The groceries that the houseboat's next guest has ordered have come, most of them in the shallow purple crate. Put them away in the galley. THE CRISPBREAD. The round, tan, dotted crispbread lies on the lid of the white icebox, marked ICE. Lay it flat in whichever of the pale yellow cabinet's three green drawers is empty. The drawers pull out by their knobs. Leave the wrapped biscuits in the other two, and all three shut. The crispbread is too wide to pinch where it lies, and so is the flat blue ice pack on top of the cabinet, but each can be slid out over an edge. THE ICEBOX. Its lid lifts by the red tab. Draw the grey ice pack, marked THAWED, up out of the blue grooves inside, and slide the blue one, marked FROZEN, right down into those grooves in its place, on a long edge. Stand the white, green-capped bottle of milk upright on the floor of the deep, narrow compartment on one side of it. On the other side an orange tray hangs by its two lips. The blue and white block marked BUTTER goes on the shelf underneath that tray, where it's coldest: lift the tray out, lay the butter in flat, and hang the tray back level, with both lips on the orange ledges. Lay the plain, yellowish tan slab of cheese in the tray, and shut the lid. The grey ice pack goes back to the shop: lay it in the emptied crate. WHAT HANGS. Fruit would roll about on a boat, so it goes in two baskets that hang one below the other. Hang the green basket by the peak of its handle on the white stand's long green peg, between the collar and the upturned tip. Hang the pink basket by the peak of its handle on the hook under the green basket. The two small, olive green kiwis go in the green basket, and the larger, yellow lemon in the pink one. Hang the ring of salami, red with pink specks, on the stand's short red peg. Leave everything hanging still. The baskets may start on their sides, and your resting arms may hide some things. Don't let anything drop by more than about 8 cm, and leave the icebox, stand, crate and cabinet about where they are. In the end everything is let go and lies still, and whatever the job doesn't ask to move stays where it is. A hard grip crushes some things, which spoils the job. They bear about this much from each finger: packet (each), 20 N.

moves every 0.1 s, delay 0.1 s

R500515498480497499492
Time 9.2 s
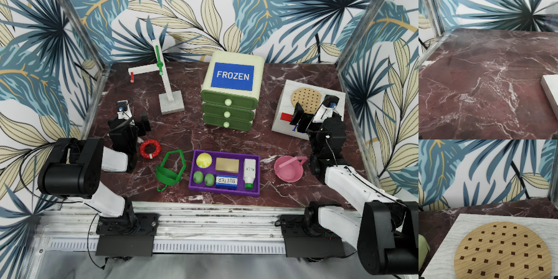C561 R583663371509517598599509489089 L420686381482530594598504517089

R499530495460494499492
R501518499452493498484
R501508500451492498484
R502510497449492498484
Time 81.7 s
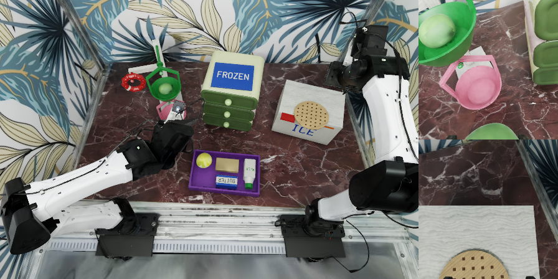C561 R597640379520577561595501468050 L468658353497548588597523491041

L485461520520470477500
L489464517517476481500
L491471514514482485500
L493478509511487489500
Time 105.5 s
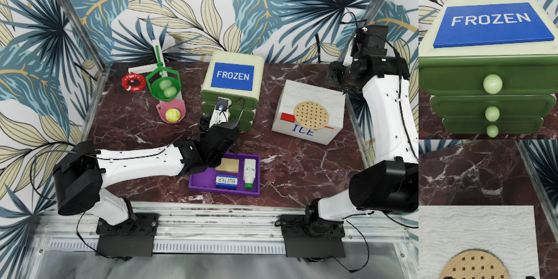C561 R597640379520577561595501468050 L508657358521534592597502477068

L501497499
L500498500
hold
hold
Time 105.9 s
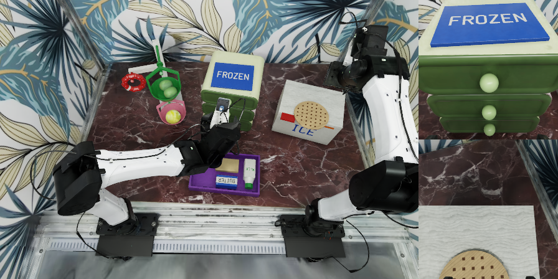C561 R597640379520577561595501468050 L508657357521534592597501477068

hold
hold
hold
hold
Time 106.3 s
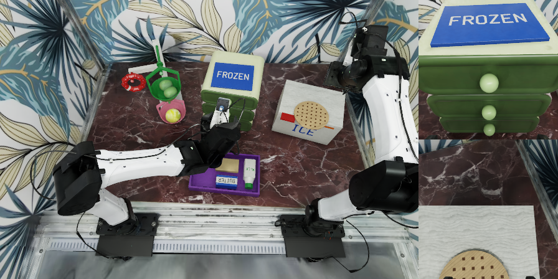C561 R597640379520577561595501468050 L508657357521534592597501477068

hold
hold
hold
hold
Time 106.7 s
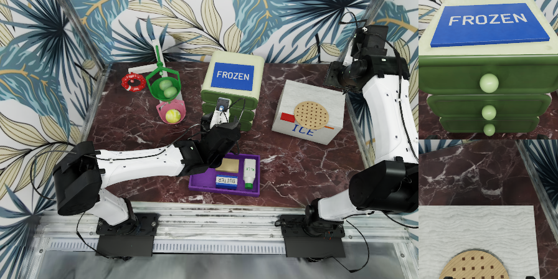C561 R597640379520577561595501468050 L508657357521534592597501477068

hold
hold
hold
hold
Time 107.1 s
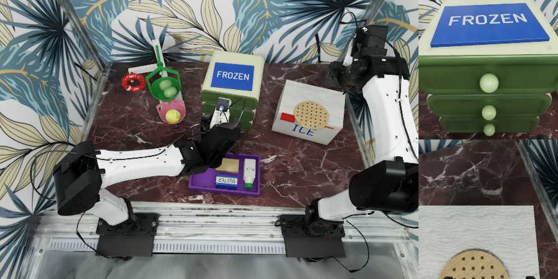C561 R597640379520577561595501468050 L508657357521534592597501477068

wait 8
L506501512501501499492
L511503524501503498492
L513509536501502498484
L511517543500502500484
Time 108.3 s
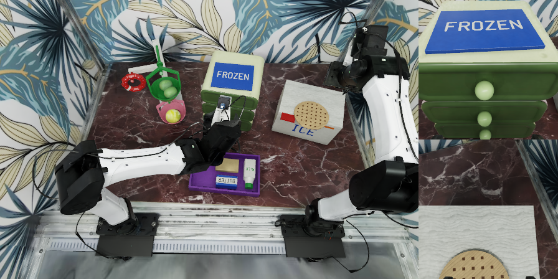C561 R597640379520577561595501468050 L511656362522532592597499477055

L509519538500502501489
L509516532500502502500
L507512523
L505509519500501501500
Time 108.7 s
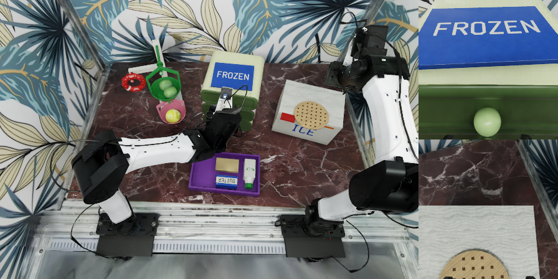C561 R597640379520577561595501468050 L513661372521533592597500478045

L502508512
L501507509
L501507506
L500508505
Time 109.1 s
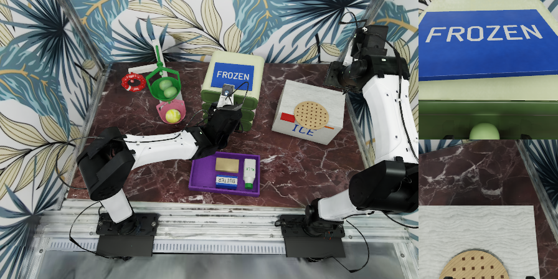C561 R597640379520577561595501468050 L513661374521533592597499478045

L500508505
L500508505
L500507504
L500504503
hold
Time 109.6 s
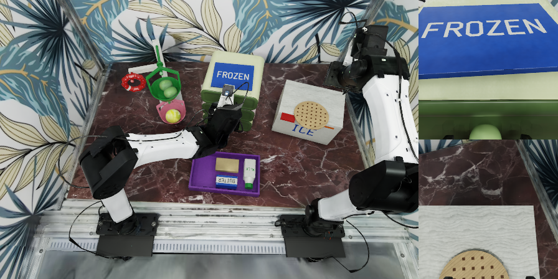C561 R597640379520577561595501468050 L513663375521534592597501477045

hold
hold
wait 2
L500500500500500500494
L500500500500500500494
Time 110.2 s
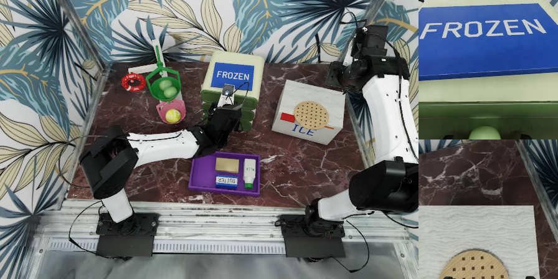C561 R597640379520577561595501468050 L513663375522533592597500477042

L499501500500500500488
L499501500500500500488
L500501500500500500488
L500501499499500500488
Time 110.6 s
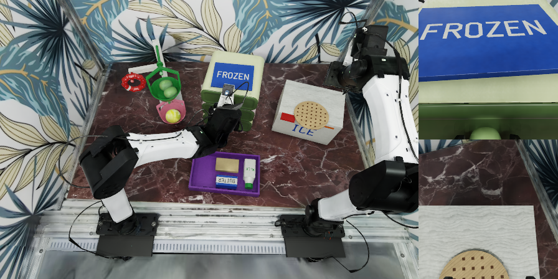C561 R597640379520577561595501468050 L513663376522533592597500477026

L500501499499500500488
L501501498499500500488
L501501498499500500494
L501501498499500500494
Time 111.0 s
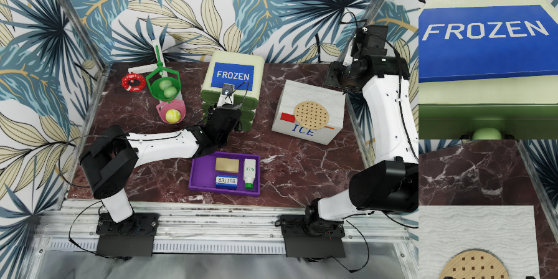C561 R597640379520577561595501468050 L513663376521533592597500477023

L496502488499499500494
L492502477500498500504
L488503465
L486504455
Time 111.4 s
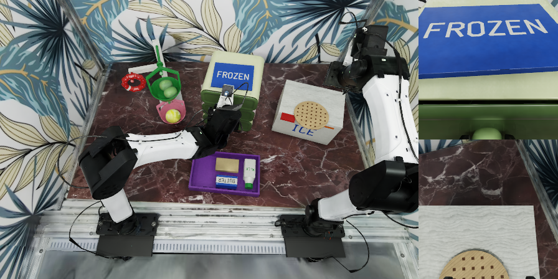C561 R597640379520577561595501468050 L512663372521533592597500477023

L488504459
L490503465499499501500
L492503473
L494503477499500501500
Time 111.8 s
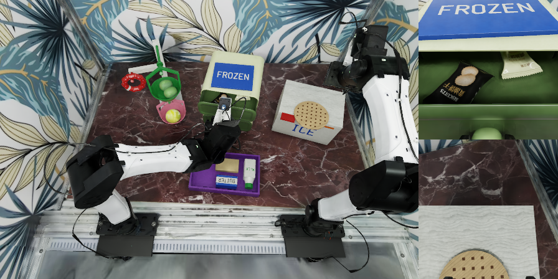C561 R597640379520577561595501468050 L510663363521533592598500478023

L495502484
L495502488
L496502491
L496502492
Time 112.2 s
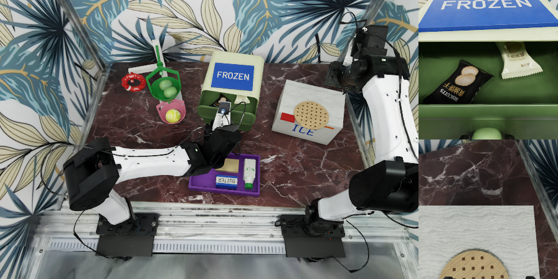C561 R597640379520577561595501468050 L510663360520533592598500478023

L496502492
L496502492
L496502493
L497502496
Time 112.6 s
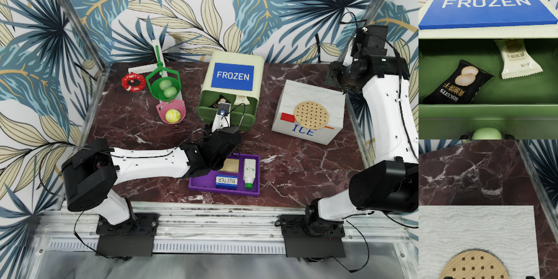C561 R597640379520577561595501468050 L509663358521533592598500478023

L498502499
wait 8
L504500515500502500500
L510499529500503500500
L512499540
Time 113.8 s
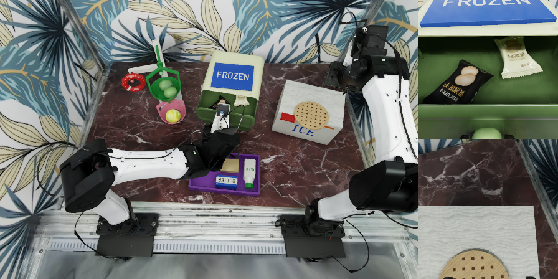C561 R597640379520577561595501468050 L509663359522534592597500477023

L514499547500502500500
L512499539
L510500531500501500500
L508500524
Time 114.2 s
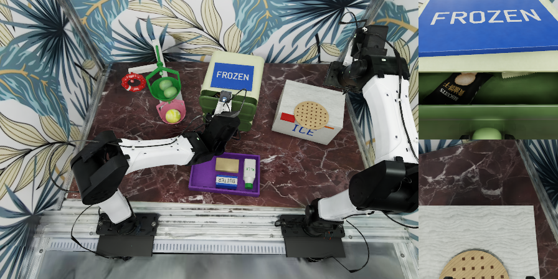C561 R597640379520577561595501468050 L512663371522534591597500477023

L507500522501500500500
L506500517
L505500512
L504500509
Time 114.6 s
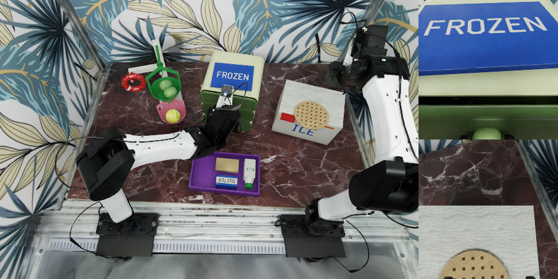C561 R597640379520577561595501468050 L512663374522534591597500477023

L504500509
L504500509
L504500509
L504500507
L503501503
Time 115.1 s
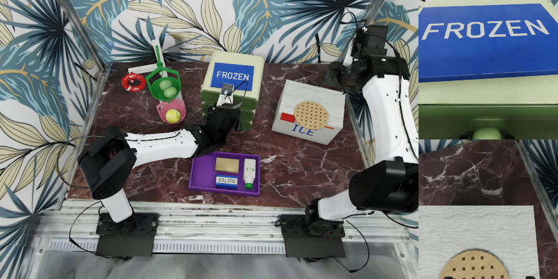C561 R597640379520577561595501468050 L513663376522534592597500477023

L502500502
L502500501
L501500501
hold
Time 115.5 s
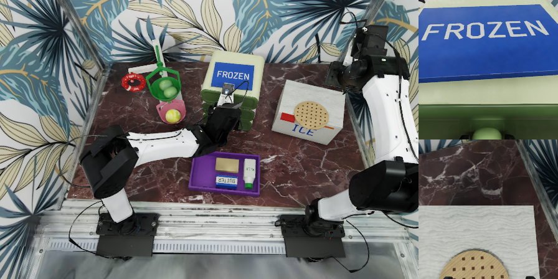C561 R597640379520577561595501468050 L513663376521533592597500477023

hold
hold
L500500500500500500522
L500500500500500500522
L500499500500499500515
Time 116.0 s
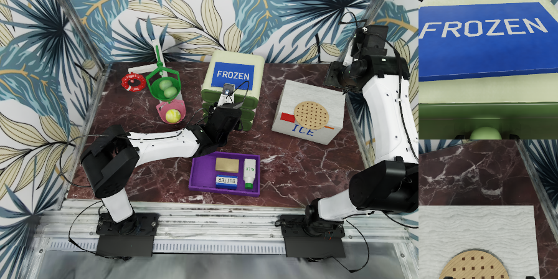C561 R597640379520577561595501468050 L514664376522534591597501476036

L499493499
L499493499
L499493499
L497488490503498496500
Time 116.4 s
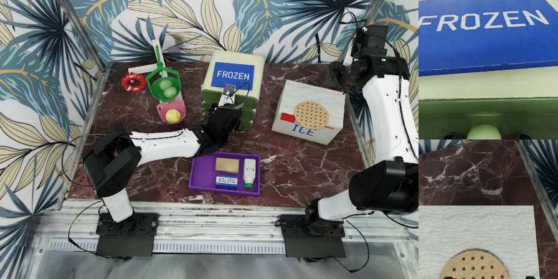C561 R597640379520577561595501468050 L514665376522535591597502476044

L495482481504498495500
L495493481507498493500
L497506483510499490500
L498531489510499493500
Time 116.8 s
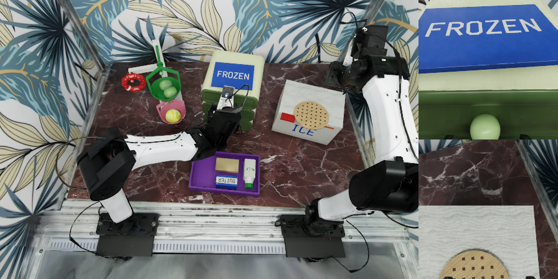C561 R597640379520577561595501468050 L513663372522530593597499477044

L499547493508499496500
L503546503505500499500
L504537511503501500500
L503517516503500499500
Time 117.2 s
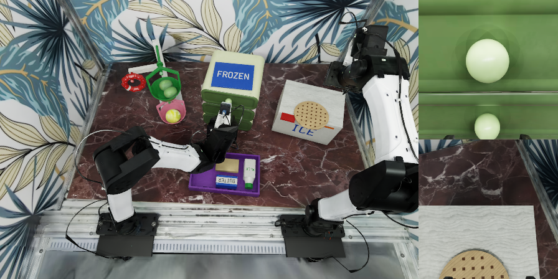C561 R597640379520577561595501468050 L513680372522528594597501477044

L502507517
L502500512
L504498506
L504500501
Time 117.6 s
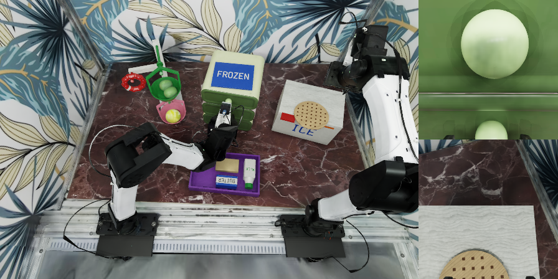C561 R597640379520577561595501468050 L512682376520526594598501479044

L503502500
L503502500
L503503500
L502503500
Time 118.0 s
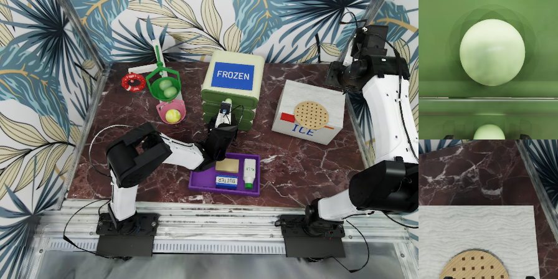C561 R597640379520577561595501468050 L513681376521525594598500478044

L501502500
hold
hold
hold
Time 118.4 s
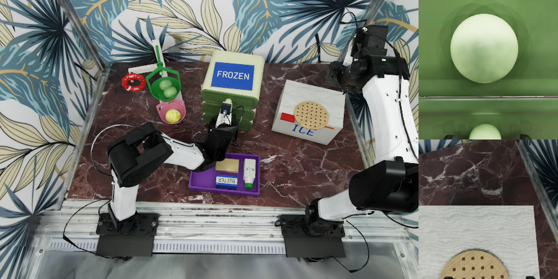C561 R597640379520577561595501468050 L513682376522525594597500477044

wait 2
L499501500499499501494
L499502500499499501494
L499502500499499501488
L499501500499499501488
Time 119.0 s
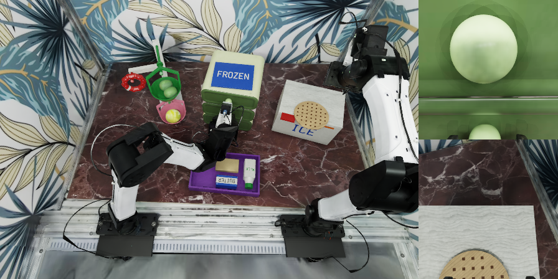C561 R597640379520577561595501468050 L513682376522525594597500477035

L499501500500499501488
L499500500500499500488
L499499500500499500488
L501499500500500500488
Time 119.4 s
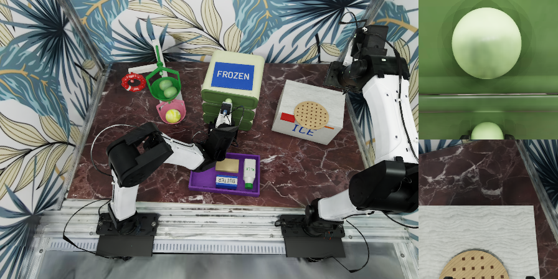C561 R597640379520577561595501468050 L513682376522526594597501477023

L501499500500500500494
L500499500500500500494
L497499489500499499494
L493498477501497499504
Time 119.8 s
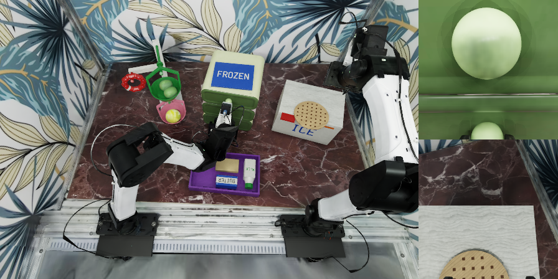C561 R597640379520577561595501468050 L513682376522526594597501477023

L488500466500497499500
L486500457
L488500460
L489500466500499499500
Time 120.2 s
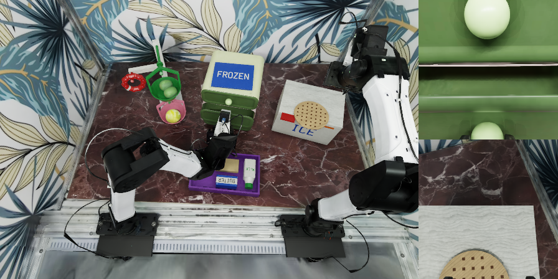C561 R597640379520577561595501468050 L511682365521525594598501478023

L492500474
L494500479500501500500
L495500486
L496500490
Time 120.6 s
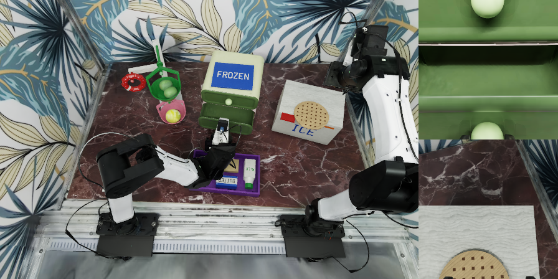C561 R597640379520577561595501468050 L510682360520525595598501479023

L496500492
L496500493
L496500493
L496500493
L497500495
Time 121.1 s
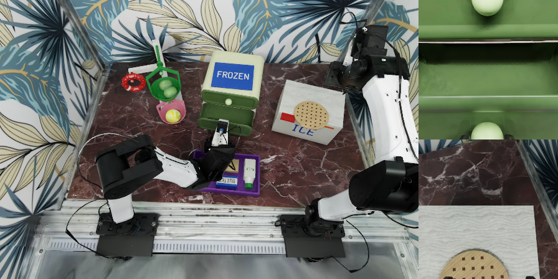C561 R597640379520577561595501468050 L509682359521525594598501478023

L499500498
hold
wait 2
L495500488500498500500
L490501477500497500500
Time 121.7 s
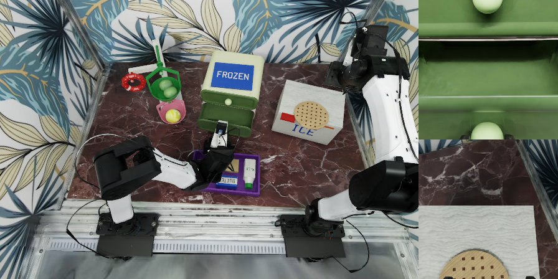C561 R597640379520577561595501468050 L509682357521525594597501478023

L488502466500497500500
L487502463500497500500
L490502467
L492502472499498500500
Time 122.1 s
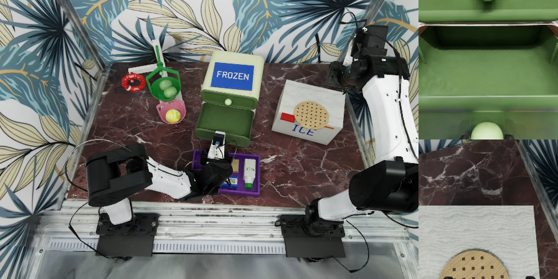C561 R597640379520577561595501468050 L506682345522525594597501478023

L495501480
L498500485500500500500
L499500492
L500500496
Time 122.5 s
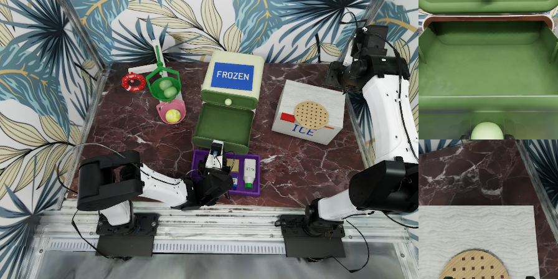C561 R597640379520577561595501468050 L505683340521525594597501478023

hold
hold
hold
L501500499500500500522
L501500499500500500522
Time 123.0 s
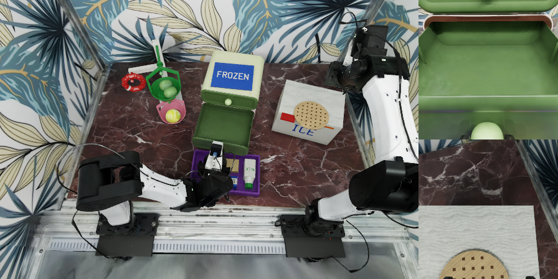C561 R597640379520577561595501468050 L505683339522525594597501477029

L500500499500500500515
hold
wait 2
L494495490501499505500
L488490478503499510500
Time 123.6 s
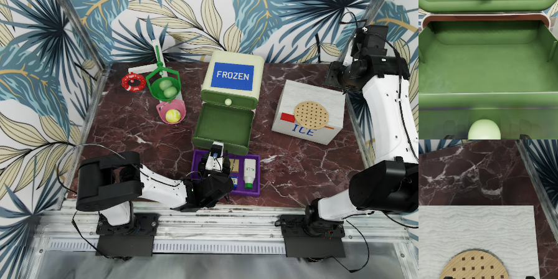C561 R597640379520577561595501468050 L504683339522525594597502477044

L492467476508504518500
L495450482514507525500
L506444494518509531500
L518445499521511534500
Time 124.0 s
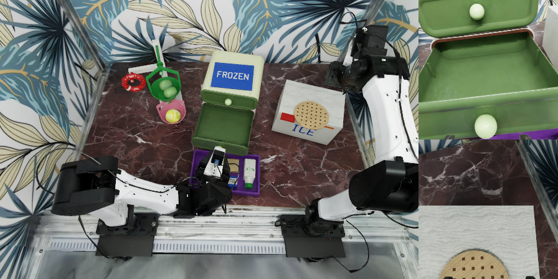C561 R597640379520577561595501468050 L503669332525519595594519472044

L537458504522513535500
L551464507523514534500
L563477511523515535500
L568484513523516536500
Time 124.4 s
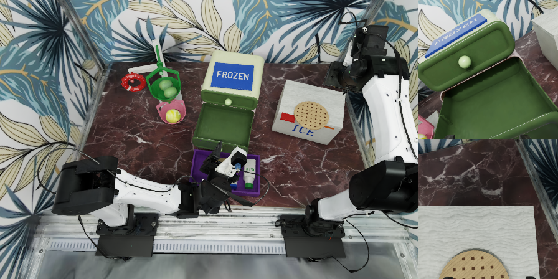C561 R597640379520577561595501468050 L515661332531509595577556469044

L569486516523516535500
L570487516523517534500
L571490516523518534500
L573495516523518534500
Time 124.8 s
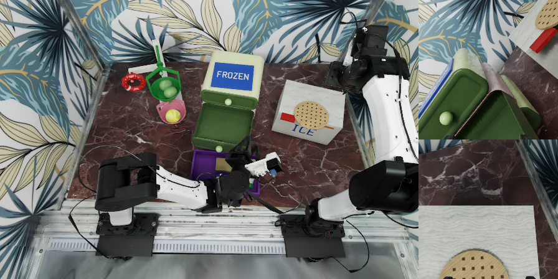C561 R597640379520577561595501468050 L535661337541504591548584475044

L575505519523517533500
L576515521523517532500
L569527521520515527500
L561533521517513523500
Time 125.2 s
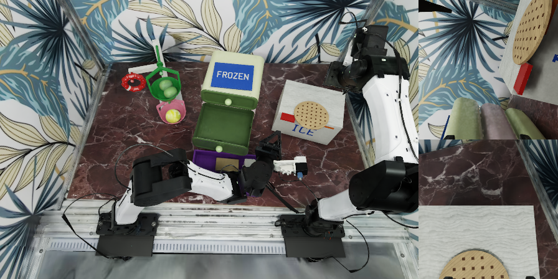C561 R597640379520577561595501468050 L554664343551502586520597486044

L548529517513511517500
L539523514510509512500
L527515510507507507500
L521511508505505504500
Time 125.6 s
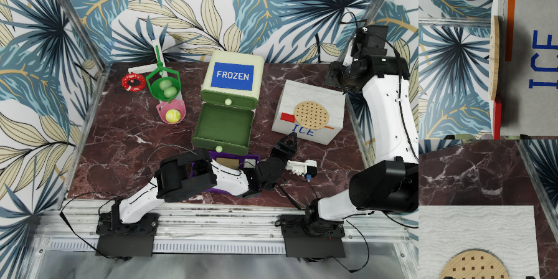C561 R597640379520577561595501468050 L567674348557502582502600496044

L514508506504504502500
L510505505503503501500
L507504504502503500500
L506502504502503500500
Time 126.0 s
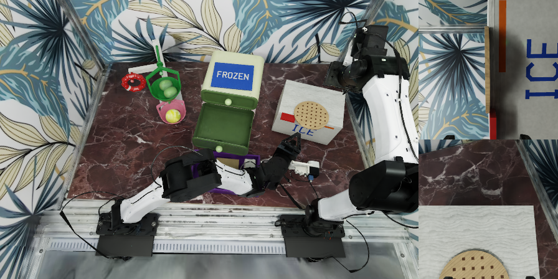C561 R597640379520577561595501468050 L570676348558502581499600499044

L506502504501503500500
L506502504
L505502504
L503503502
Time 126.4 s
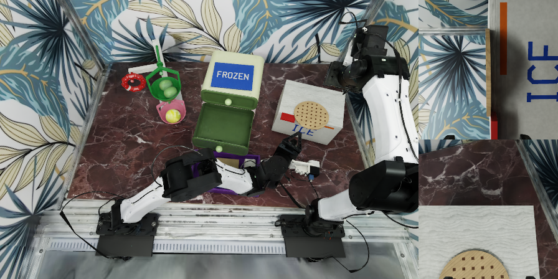C561 R597640379520577561595501468050 L571676349560502580499600499044

L502502500
hold
L501498499
L500498500
